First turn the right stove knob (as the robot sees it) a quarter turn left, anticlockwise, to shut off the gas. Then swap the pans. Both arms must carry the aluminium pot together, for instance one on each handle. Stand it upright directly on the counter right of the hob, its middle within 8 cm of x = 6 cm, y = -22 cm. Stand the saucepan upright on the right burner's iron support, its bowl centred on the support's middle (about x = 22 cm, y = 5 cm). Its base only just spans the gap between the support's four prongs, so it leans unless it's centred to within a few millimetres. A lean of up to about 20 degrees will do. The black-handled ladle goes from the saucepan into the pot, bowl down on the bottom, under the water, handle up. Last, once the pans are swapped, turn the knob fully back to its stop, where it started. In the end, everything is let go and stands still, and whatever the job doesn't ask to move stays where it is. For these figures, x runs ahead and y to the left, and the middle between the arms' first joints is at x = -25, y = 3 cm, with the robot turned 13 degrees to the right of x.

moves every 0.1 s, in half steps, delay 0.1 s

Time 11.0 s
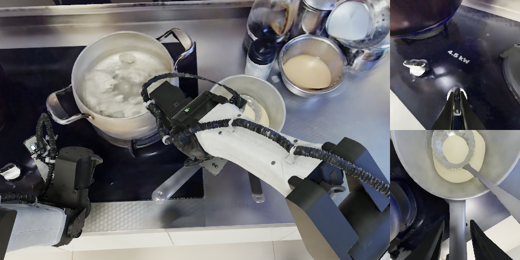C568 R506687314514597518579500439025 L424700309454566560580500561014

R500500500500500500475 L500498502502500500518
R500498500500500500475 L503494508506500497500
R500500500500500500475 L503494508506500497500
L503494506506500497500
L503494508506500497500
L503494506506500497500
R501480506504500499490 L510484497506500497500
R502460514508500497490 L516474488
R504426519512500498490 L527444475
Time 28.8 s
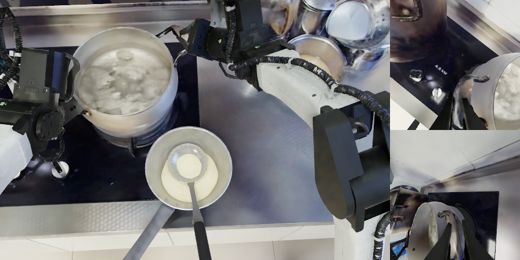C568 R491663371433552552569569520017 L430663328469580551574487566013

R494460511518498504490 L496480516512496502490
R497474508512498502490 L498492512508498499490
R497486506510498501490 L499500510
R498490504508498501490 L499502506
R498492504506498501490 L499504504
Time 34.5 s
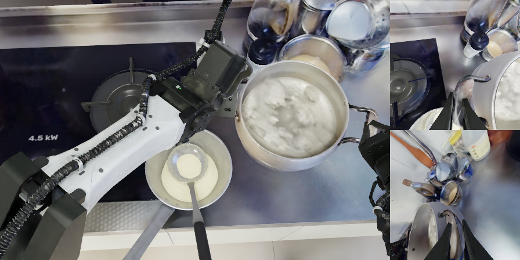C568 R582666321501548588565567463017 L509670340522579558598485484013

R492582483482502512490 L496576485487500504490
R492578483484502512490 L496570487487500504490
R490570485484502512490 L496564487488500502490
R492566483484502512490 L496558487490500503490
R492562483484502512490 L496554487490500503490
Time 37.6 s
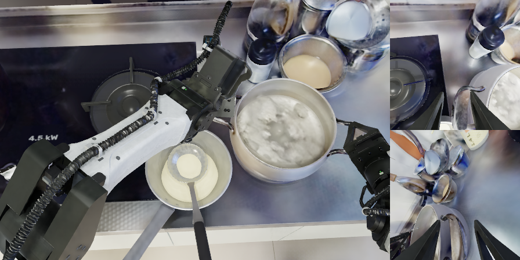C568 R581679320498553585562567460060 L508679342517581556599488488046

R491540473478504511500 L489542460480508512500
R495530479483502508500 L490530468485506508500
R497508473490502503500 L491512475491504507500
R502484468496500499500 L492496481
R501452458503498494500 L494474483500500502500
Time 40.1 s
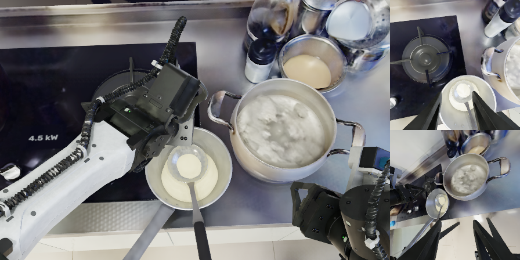C568 R544649285480573566589542481056 L487669323511587549599493490053

R455478456493494479500 L422448492516488504500
R477476473498502484500 L436450498516488504500
R483482478500506484500 L436448498516490504505
R477488475500502484500 L434452496516490504505
R453490462498490482500 L421452490513488506500
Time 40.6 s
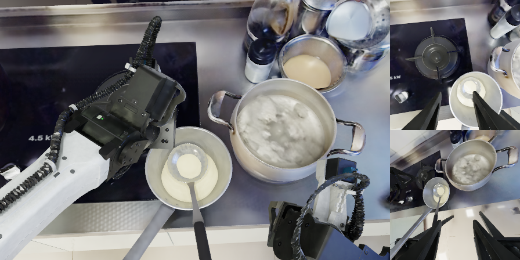C568 R533649276483580557595529488056 L477665320508586551600494493057

R469488476500496486500 L436454494514488504500
R471492478500496486500 L440452494514490504500
R465494475500492486500 L439458492513490506500
R448498465498484484500 L427458487513488506500
R459496475500488486500 L439458492513490506500
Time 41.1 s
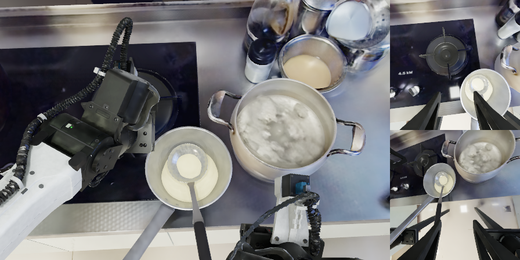C568 R521652268486585551598518497056 L468662317505585552600496497057

R459502475500488486500 L446458495513492506500
R455504472498486488500 L452462496511492506500
R446504467498482488500 L450466494511492506500
R450506469495484489500 L452466494512490504500
R455502472497486494500 L462466497512492504500
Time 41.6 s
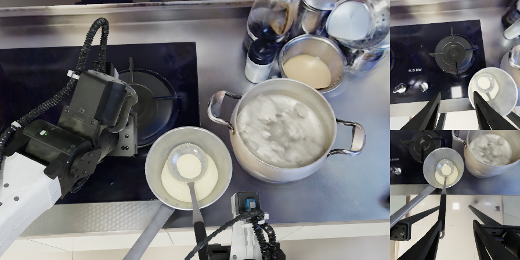C568 R513657263493588547600505506056 L461660316502585553600498499057

R459498477496488498500 L472468500512494502500
R464496479496488498500 L478472501512494502500
R468494482498490500500 L480472501512494502500
R472494482498490500500 L481470504512494502500
R474492485498490500500 L481470504512494500500
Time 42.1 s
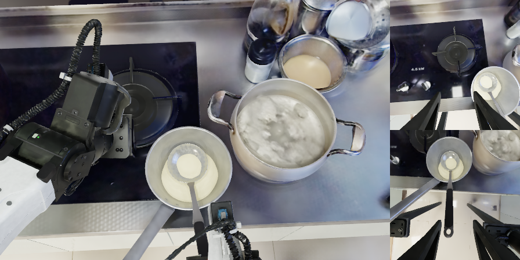C568 R507660260494589545600502510056 L460660315502585553600499499057

R476492485498490498500 L483474504512494502500
R476492485498490498500 L485484504508494501500
R478492485498490498500 L493494505
R483490490500492498500 L498500504
R487488492500492500500
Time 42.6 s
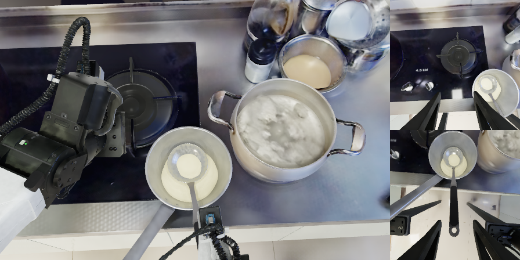C568 R505661258495590543599500511056 L458656315500582557600499501057

R489486493500492500500
R489484493500492500500 L501500504
R491484493502492500500 L503500504
R491484495502492500500 L503500504
R497488496502494498500 L503500504
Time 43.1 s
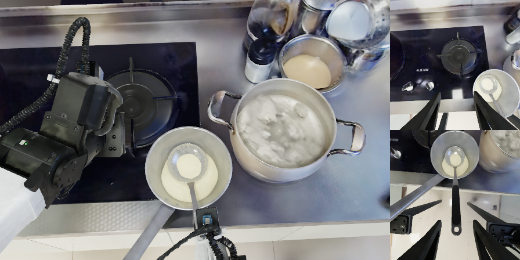C568 R503660257493590543599501513056 L458656315500582557600499501057

R502494500 L502500502
R504498501
R508500501
R508500501
R508498503
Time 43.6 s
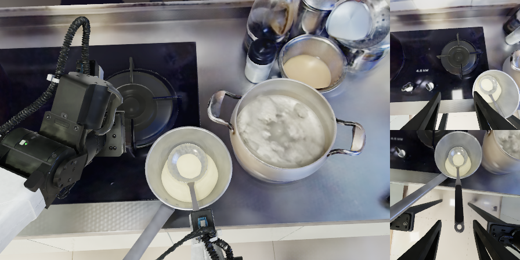C568 R503660257493590543599501515056 L458656316500582558600499501057

R506498503
R504498502
hold
hold
hold
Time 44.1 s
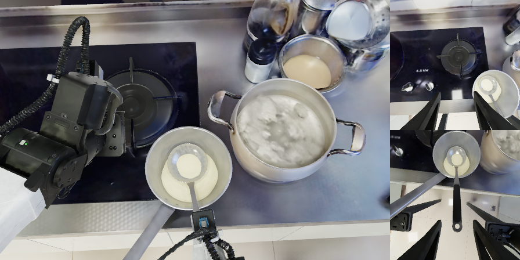C568 R504660257494590543599499515056 L458656316500582557600499502057

hold
hold
R497516508
R496534514
R495558526
R494582533502500502500
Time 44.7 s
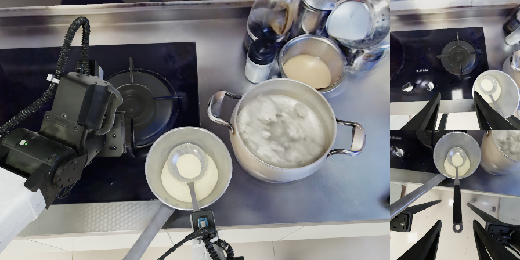C568 R504662258494590544599499515056 L458656316500582557600499502057

R491578535
R484566528501498506500
R479540520501498508490
R482526512501498508490
R489520507499500506495
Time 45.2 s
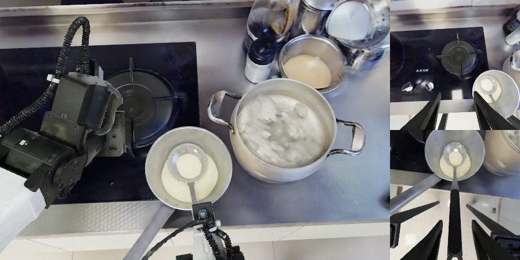C568 R503671262494589544599499515046 L458656316500582557600499502057

R495520505
R499520506
R501520506
R501516504500500500494
R500510502500500500494
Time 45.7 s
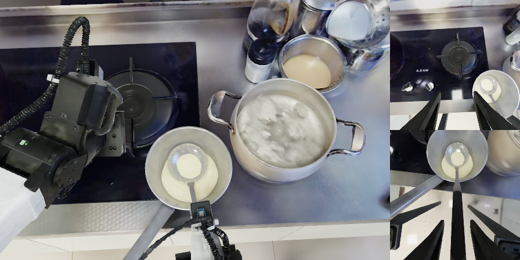C568 R503672263493589545599500515045 L458656316500582557600499502057

R498504500
hold
hold
hold
R502500498500500500460
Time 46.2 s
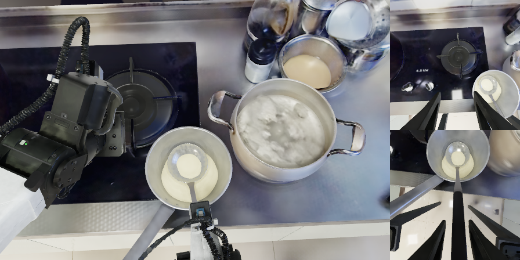C568 R502673263492589545599501515040 L458656316500582557600499502057

R502500500500500500460
R502500500500500500480
R502500500500500500480
R502500498500500500480
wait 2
R504488501
R508474501
R516446502504500501490
R522416503
R518414504
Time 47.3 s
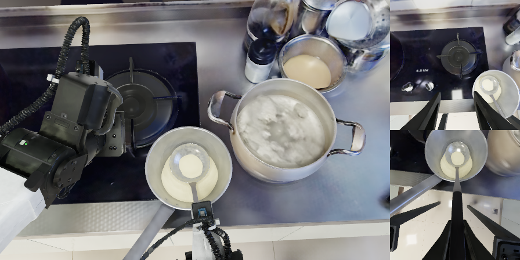C568 R505671263494589545599499515020 L458656316500582557600499502057

R513400506507500505490
R521398507510500503490
R529390508512500502490
R538384515512502502490
R550386519514502502490
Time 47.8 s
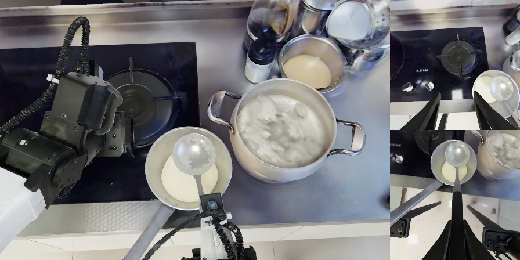C568 R506657263492589546599501515020 L458656316500582557600499502057

R558392522512502500490
R575408528512500500490 L505504493498504502500
R586422537510500499490 L510506485496506501500
R594432540510500497490 L513508477494508501500
R594446538508496497490 L521514460490514503500
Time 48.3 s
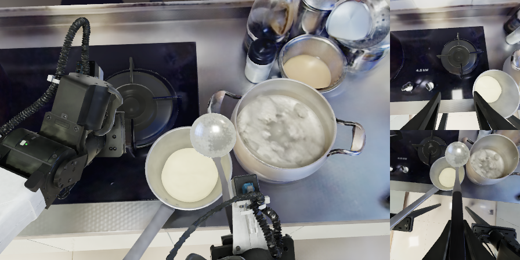C568 R519642268491587549599503513020 L458657315500582557600499501057

R592460536506494497490 L530518443486518502500
R590470536504492497490 L535518432483522504500
R589484530501490496490 L536514422483524504500
R583494527497486494490 L537512418483526504500
R576496524497484496490 L536514412481526504500
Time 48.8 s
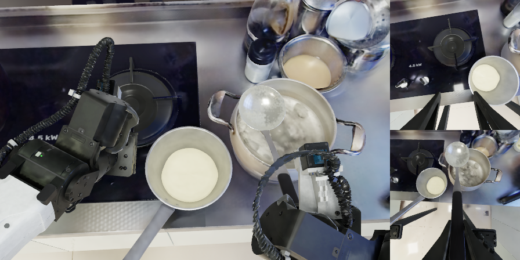C568 R539638277497586551600500507020 L465662305505587549599500489057

R557508526496480499490 L536518410479526503500
R537516527496476503490 L536522406477528505500
R516518530497472508490 L532520409479524505500
R494518531503472510490 L530518411479524505500
R476514533506472513490 L525516418481520506500
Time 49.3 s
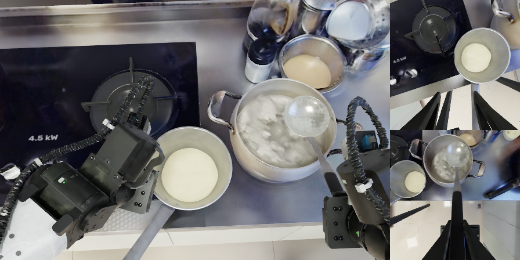C568 R555645279503591541600495504020 L473667291510593536596501471057

R468510532510476513490 L522512426483518504500
R470502532512482514490 L514510435485516504500
R476492531514490514490 L504506452489510505500
R476484529514492514490 L501504458489508505500
R476478527514494514490 L501504460491508505500
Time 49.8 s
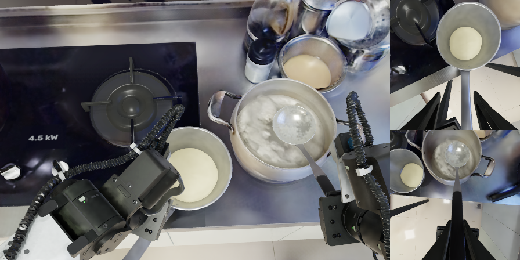C568 R554650281499593538599495513020 L477669282512595529593500462057

R477476525515494512490 L503504460489508505500
R477478523515494512490 L501506462489508505500
R477478523515496512490 L499504464491506505500
R479478521513496512490 L498506466491506505500
R486482516511498509490 L499508464491506507500
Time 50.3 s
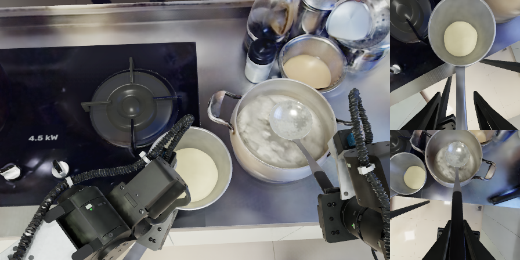C568 R553650283496591541599498514020 L480670278513596526591499458057

R491484509507498505490 L496506467491506507500
R495488505506498503490 L493506473491504507500
R498490504 L491506479493504505500
R500492502 L488504480493502505500
R500492502 L488504480493502505500
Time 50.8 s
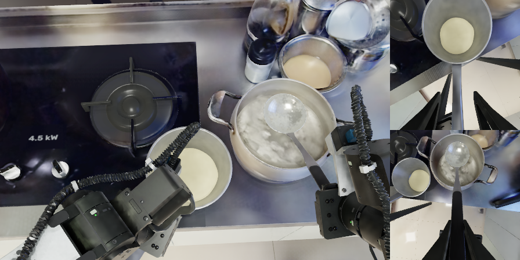C568 R551649284494590543599500515020 L480670276513596524590499457057

R502494502 L490502483495502505500
R502496500 L492502485495502505500
L493500489
L495500495
L498498498
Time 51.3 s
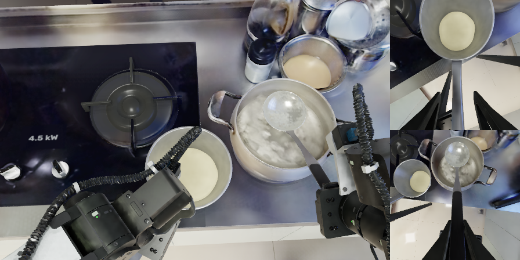C568 R551648284493590543599500515020 L479671274511597522590500456057

hold
L502498502
L504496502
L504496502
L504496502
L502498502
L504496502
L502496502
L502498502
L502496502
L502498502
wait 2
R499512504496500499490 L504510502
R499524510492500499490 L505520505
R497550520488500498490 L509544509
R496574532484500500490 L510568513
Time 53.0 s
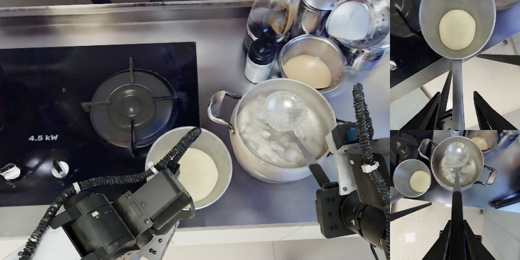C568 R551649285494590542599500515020 L480671274511597522590499456057

R495592536482500500490 L510582515
R494592533484498500490 L514578518
R492576531494498501490 L516560520
R490566527498498504490 L516548520503500494500
R493556523 L510532515502500496494
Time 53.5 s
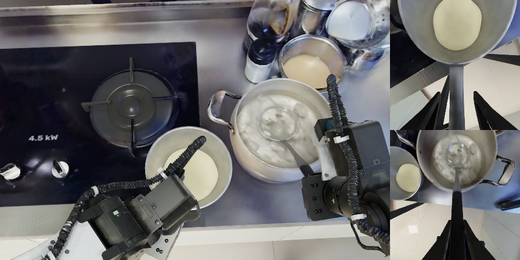C568 R551663290495594533599500515020 L481683276510597521590500456057

R495554520 L505524511502500498494
R497544510 L501518506500502500490
R498532504 L498520504500502502493
R498524500 L494520501
R499524496 L494520501
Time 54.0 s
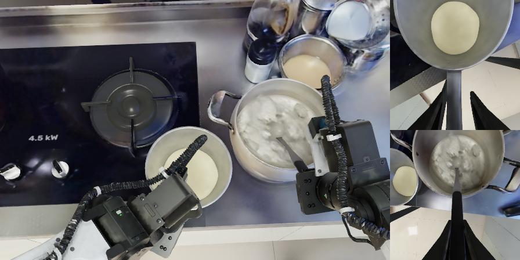C568 R550667293494594535599500515020 L482684277512597522590499456046

R501524494 L494516501
R501526492 L496510503
R501522492494500499536 L500504502500500500460
R501512496496500499536 L500502500500500500460
R501508496498500500529 L500502500500500500475
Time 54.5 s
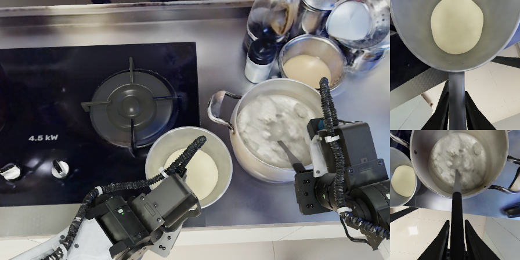C568 R550669294494594535599501515054 L482686277511597522590500456026

R501508492 L500500498500500500475
R501508490 L500500498500500500475
R501504492
R501502492
R501502494
R501502494
R502486488 L500486502500500498490
R504468482 L501474504502500496490
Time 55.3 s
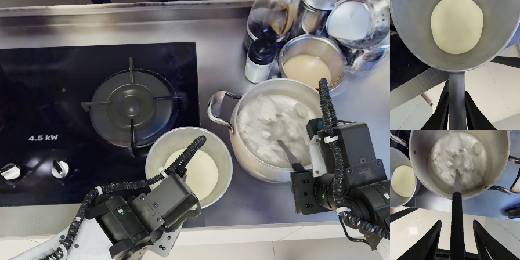C568 R550670293494594534599501515056 L482686277511597522590500456026

R507430475 L500446502
R507388475506500501500 L496418501505500495490
R516366484518500502500 L492382501507500495490
R528372483522500503500 L493356505511498491490
R549396476520500501500 L496358512513498490490
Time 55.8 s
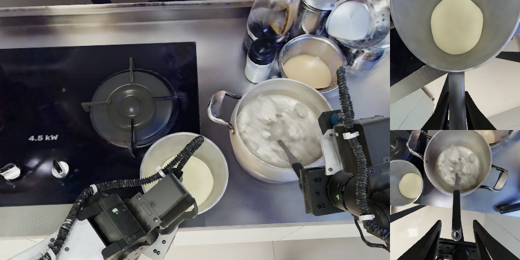C568 R552653291493591540599501514056 L478679273507599516589501455026

R558410475518498500500 L496370512513498490490
R539438479512494500500 L498404512513498492490
R512462483508490499500 L498432512511498493490
R491478489504486499500 L504446517513498492490
R491482493504490499500 L511446522516498488490
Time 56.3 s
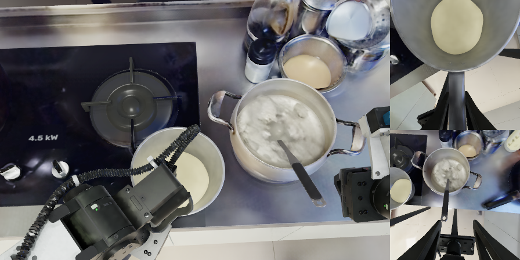C568 R561644288494589546599501511056 L476669271505599513590502456026

R492480497504494501500 L518446529520498484490
R494480497506494501500 L520444531520498482490
R496480499506496501500 L520448531520498484490
R498486500 L515460526516498488490
R500492500 L508480517511500495490
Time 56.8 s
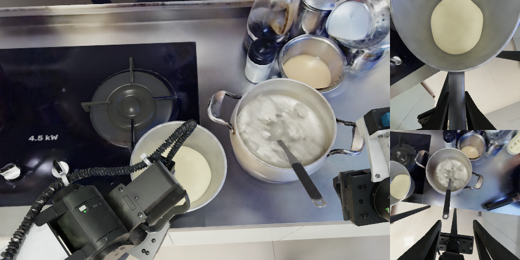C568 R560641288493588547599500515056 L478663273512597519590498456026

L501498510506500501490
L499502508
L501502508
L501502506
L503502504
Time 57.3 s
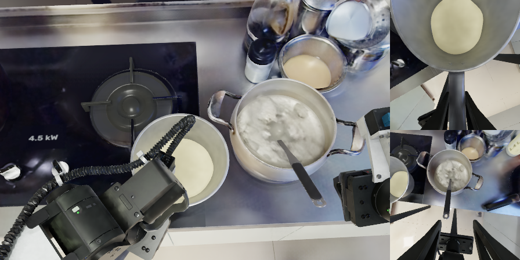C568 R560641288492588548599500515056 L478662274511597521590499456026

L503502504
L504502502
L504504502
L502504500
hold
